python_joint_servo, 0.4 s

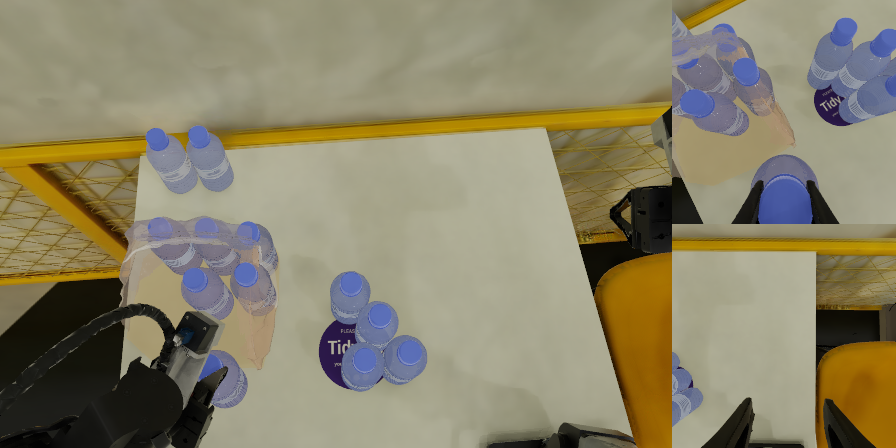R joints -13 77 97 -84 -6 -11, 273 -353 307, 46 0 -89, 0 -100 0, 51. L joints -55 43 51 -60 -12 -15, 149 160 212, 53 -37 -76, -58 -82 0, 30. Camera 68 14 821, 39 -3 -92, -7 -100 0
right.servo_j([-0.218, 1.338, 1.698, -1.461, -0.102, -0.198])
right.gripper.move(0.051)
left.servo_j([-0.959, 0.743, 0.896, -1.049, -0.217, -0.268])
left.gripper.move(0.030)

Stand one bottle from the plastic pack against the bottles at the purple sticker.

right.gripper.move(0.052)
left.servo_j([-1.125, 0.896, 0.910, -0.812, -0.242, -0.277])
left.gripper.move(0.000)
